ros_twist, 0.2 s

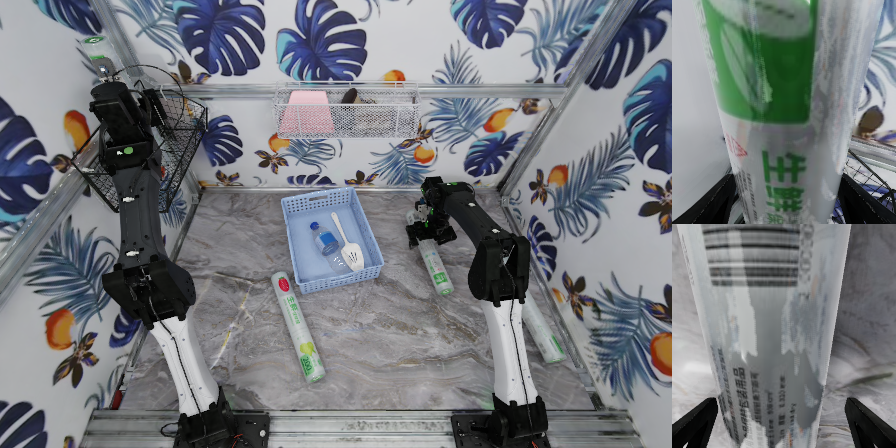R 503 -233 21, 5 1 -100, 17 -99 0, 94. L 600 536 456, 87 49 1, 49 -87 0, 76. Camera -56 61 808, 63 0 -78, 0 -100 0

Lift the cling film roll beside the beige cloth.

right_twist: {linear: {x: -0.004, y: -0.001, z: -0.010}, angular: {x: -0.03, y: 0.02, z: 0.00}}
right_gripper: {position: 0.094}
left_twist: {linear: {x: 0.002, y: -0.002, z: -0.002}, angular: {x: 0.00, y: 0.00, z: 0.00}}
left_gripper: {position: 0.077}
